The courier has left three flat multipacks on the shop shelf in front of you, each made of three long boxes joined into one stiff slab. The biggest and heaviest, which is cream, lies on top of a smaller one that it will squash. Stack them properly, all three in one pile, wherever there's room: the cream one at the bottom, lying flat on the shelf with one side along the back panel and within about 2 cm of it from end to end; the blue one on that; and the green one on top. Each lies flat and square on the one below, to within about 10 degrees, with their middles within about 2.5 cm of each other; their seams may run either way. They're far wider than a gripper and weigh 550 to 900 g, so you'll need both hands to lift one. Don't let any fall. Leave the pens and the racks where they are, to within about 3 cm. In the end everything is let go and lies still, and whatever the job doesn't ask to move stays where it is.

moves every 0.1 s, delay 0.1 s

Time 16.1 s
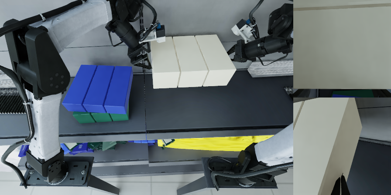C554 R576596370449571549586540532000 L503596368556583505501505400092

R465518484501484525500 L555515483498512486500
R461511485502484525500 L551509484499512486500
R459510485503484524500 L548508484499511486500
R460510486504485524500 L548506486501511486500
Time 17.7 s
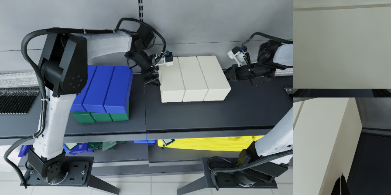C554 R586626373449571548586541531000 L513626372556583504500505400092

R454489483502487523500 L542478485502511486500
R454486483503487523500 L542476485502511486500
R454482483503487523500 L542472486503511485500
R454482483503488523500 L541471486503511485500
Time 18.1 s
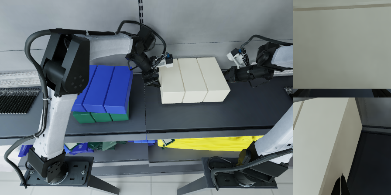C554 R586628373449572547586541531000 L513628372555583504500505400092

R454481483503488523500 L541471486503511485500
R453481483503487523500 L541471485502511485500
R453481483503487523500 L541471485502511485500
R453481483503487523500 L541471485502511485500
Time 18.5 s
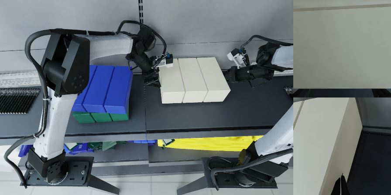C554 R586628373449571547586541531000 L513628372556583504500505400092

R453481483503487523500 L541471485502511485500
R456480488504487523500 L545468487503511484500
R458478494504487523500 L549465488504511483500
R458481493504487523500 L548472486502511484500
R458482492505487523500 L546478483501511485500
R457488486503488523500 L544482483502511486500
R456493482501488523500 L543484483502511486500
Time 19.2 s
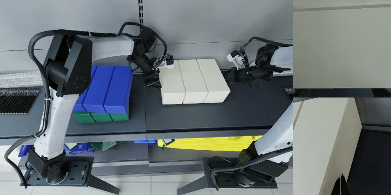C554 R587631373448572546585542531000 L514630372555583504501504400092

R460497481500490521500 L535489485501509489500
R463500480498491518500 L529493487500508491500
R467503480497493516500 L526496488500507493500
R468505480496493515500 L524498489500507494500
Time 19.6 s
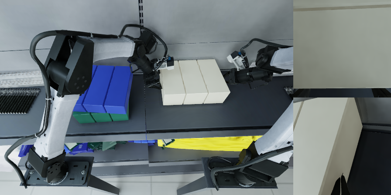C554 R588632374447571547585542532000 L515631372555583504501505400092

R472506481496494514500 L520499491500506495500
R475506481496495513500 L518500493500505496500
R478506482496495512500 L516501494500504496500
R480506483496496510500 L513502495501504497500
R483507484496496509500 L511503497501503498500
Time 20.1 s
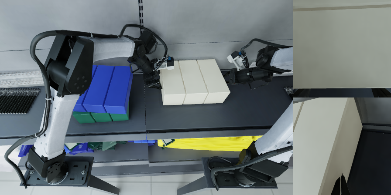C554 R588632374447571547585543532000 L515631372555583504501504400092

R485507484495497508500 L508504498
R487507485495497508500 L507504499501502499500
R487507485496497508500 L507504498
R487507486496497508500 L508504499
R486507485496497508500 L508504499
R486507485496497508500 L508504499
R486507485496497508500 L508504499
R486507485495497508500 L508503499
R486507485495497508500 L508503499
R486507485496498507500 L508504499
R497505487496499505500 L496497505503500499460
R507505488496500503500 L484490511504498500460
R517503491497502500500 L475481518507497500460
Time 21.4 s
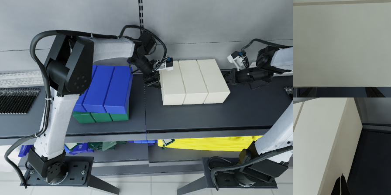C554 R588632374446571546584543532000 L514632371555583503501503400063

R517503491497502500500 L475478522508496501460
R517491492499502500500 L474475517507497501460
R519480494500501499500 L474476510504498501478
R516462494503496497500 L471467503502493500500
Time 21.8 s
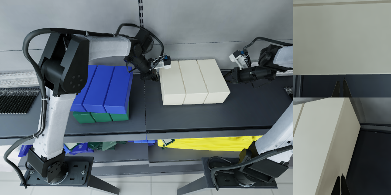C554 R590629373445571544584545531000 L511629371556583503501503400000

R512447495507492495500 L469457503501488498500
R497439494512486493500 L465446504501483497500
R485435492515483491500 L464442505500479495500
R474450488514483491500 L462450505499479496500
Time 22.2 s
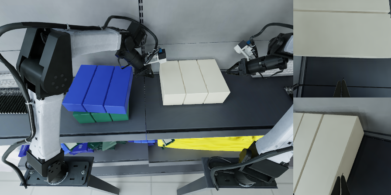C554 R590617373443571541581543540000 L505618368559580506508501400000

R464469486512484492500 L460460504498479497500
R463485482508487494500 L461470504498481498500
R464496478505489495500 L458476504498481498500
R463502476504490495500 L455479504499481498500
